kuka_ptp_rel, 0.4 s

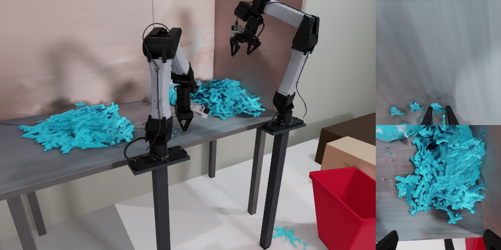R joints 15 77 97 -84 7 14, 272 -258 312, 44 -1 -90, -1 -100 0, 95. L joints -47 96 51 -43 0 59, 183 109 24, 2 -3 -100, -96 29 -3, 15. Camera -767 620 505, 80 -45 -40, -49 -87 0

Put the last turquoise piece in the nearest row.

L: PTP_REL {A1 0.09, A2 0.57, A3 -0.25, A4 0.18, A5 -0.05, A6 0.10}
L: GRIP(12.1)
